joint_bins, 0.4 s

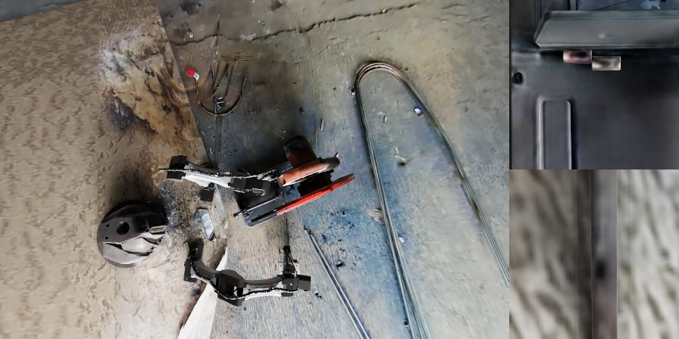R joints 4 137 110 -51 -21 -98, 501 -115 17, 17 37 -91, 95 19 26, 10. L joints -1 73 56 -48 -15 -29, 294 247 139, 41 25 -88, 51 -86 0, 61. Camera 273 96 1194, -3 20 -98, 99 16 0

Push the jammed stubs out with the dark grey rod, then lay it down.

128 129 128 128 127 129 86 132 133 128 133 130 130 168
